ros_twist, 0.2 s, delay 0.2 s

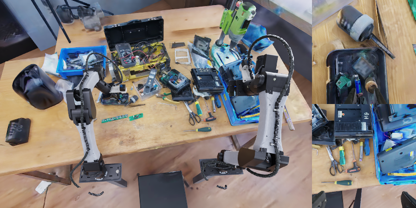R 274 -358 311, 47 1 -88, -1 -100 -1, 93. L 421 240 47, -6 -46 -89, -99 10 2, 24. Camera -146 19 989, 48 -1 -88, -5 -100 -1

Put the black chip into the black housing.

right_twist: {linear: {x: 0.000, y: 0.000, z: 0.000}, angular: {x: 0.00, y: 0.00, z: 0.00}}
right_gripper: {position: 0.093}
left_twist: {linear: {x: 0.076, y: -0.042, z: 0.047}, angular: {x: -0.41, y: -0.03, z: 0.59}}
left_gripper: {position: 0.023}
